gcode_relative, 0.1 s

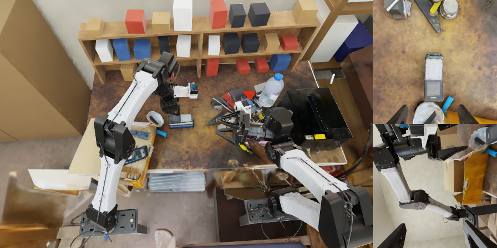R 251 -112 250, 25 97 -5, -10 -3 -99, 74. L 403 30 153, -1 -33 -94, -100 1 1, 64. Camera -86 19 914, 47 -3 -88, -7 -100 -1

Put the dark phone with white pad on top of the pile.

T1 G91 G1 X0.0 Y0.0 Z0.0 A0.0 B0.0 C0.0 S74.0
T2 G91 G1 X0.3 Y0.1 Z-0.3 A0.0 B0.0 C0.0 S64.2
